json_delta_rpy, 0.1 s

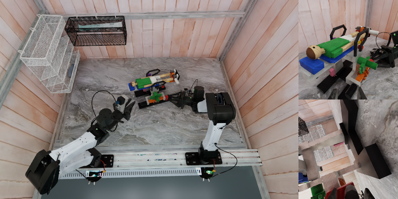R 370 -150 56, 36 90 -24, -36 -11 -93, 34. L 267 87 208, 76 -63 -11, -64 -77 0, 24. Camera -148 -5 966, 49 0 -87, -2 -100 -1

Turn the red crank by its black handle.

{"right": {"grip": 0.38}}
